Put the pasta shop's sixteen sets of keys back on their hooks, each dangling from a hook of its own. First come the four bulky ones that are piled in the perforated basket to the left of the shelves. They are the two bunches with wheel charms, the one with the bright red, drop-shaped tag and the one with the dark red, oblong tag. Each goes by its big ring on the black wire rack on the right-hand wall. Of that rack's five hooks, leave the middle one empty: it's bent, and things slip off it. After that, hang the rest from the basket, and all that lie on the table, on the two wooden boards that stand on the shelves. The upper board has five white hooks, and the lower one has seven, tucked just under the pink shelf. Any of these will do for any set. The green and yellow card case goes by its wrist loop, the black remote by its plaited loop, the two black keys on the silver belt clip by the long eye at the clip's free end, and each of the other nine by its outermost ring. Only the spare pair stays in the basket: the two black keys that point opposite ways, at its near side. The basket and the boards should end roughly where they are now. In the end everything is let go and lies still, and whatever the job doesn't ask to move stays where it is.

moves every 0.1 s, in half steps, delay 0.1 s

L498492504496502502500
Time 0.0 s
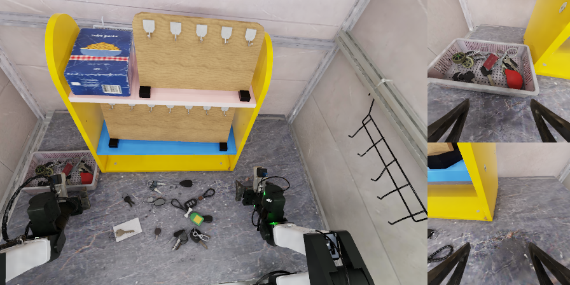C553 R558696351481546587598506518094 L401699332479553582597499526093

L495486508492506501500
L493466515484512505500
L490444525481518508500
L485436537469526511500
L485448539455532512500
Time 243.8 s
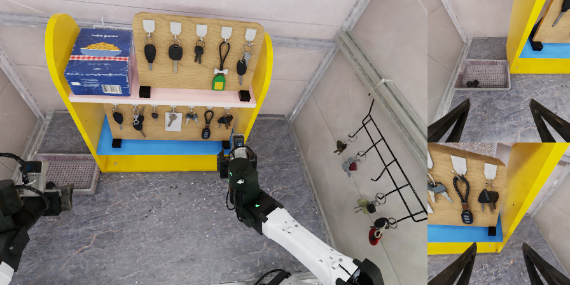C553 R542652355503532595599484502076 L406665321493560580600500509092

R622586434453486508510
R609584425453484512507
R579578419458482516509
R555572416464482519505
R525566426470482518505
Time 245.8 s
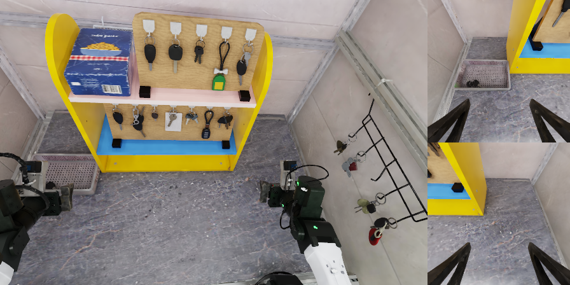C553 R571667337493559580600499510092 L406665321493560580600500509092

hold
hold
hold
hold
hold
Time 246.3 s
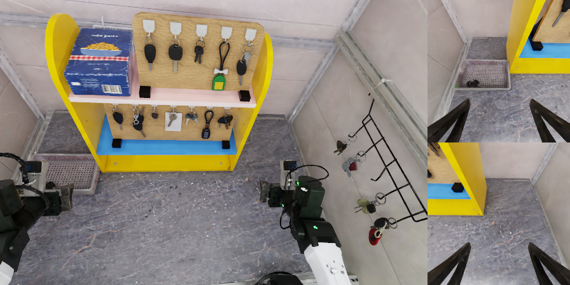C553 R571667337493559580600499510092 L406665321493560580600500509092

hold
hold
hold
hold
hold
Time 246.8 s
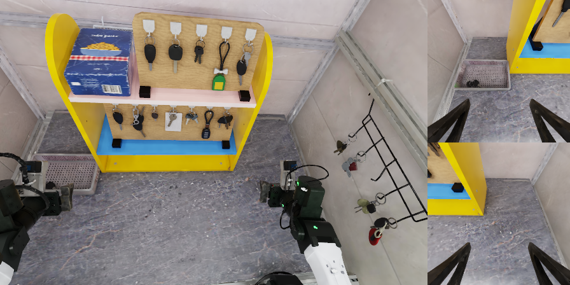C553 R571667337493559580600499510092 L406665321493560580600500509092

done
